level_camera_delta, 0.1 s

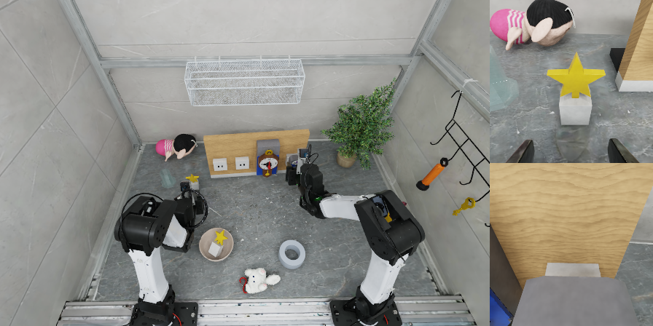R 193 742 619, -7 28 96, 100 0 7, 62. L -226 830 544, -9 30 95, 100 1 9, 60. Camera 879, -1 76 65, 100 1 0

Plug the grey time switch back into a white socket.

R499498500500500500489 L500500500500500500499
